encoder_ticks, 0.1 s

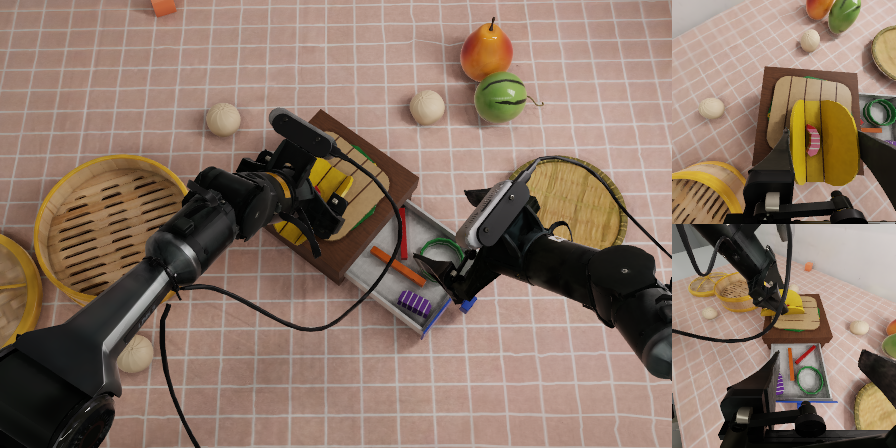R joints 10 78 -39 76 32 -98, 316 -130 169, 53 61 -59, 75 -66 -1, 99. L joints -32 105 -78 -5 34 9, 394 34 131, 43 -33 -84, -62 -79 -1, 76. Camera 16 7 941, 38 0 -93, -5 -100 -2
2161,2930,1604,2913,2415,929,99,1679,3238,1161,1988,2437,2156,76

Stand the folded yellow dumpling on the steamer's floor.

2161,2930,1604,2913,2415,929,100,1676,3232,1168,1982,2430,2156,68
